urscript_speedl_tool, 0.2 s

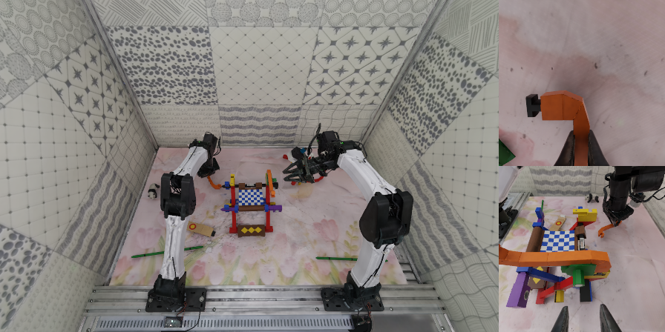R 146 648 491, -87 49 -2, -2 -1 100, 30. L -202 838 637, -12 97 21, 89 1 45, 13. Camera 881, 0 77 64, 100 0 0

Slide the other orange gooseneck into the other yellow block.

speedl(in_tool([0.000, 0.000, 0.000, 0.00, 0.00, 0.00]), a=5) # right
rq_move(169) # right
speedl(in_tool([0.003, 0.002, -0.002, -0.01, 0.01, 0.00]), a=5) # left
rq_move(255) # left
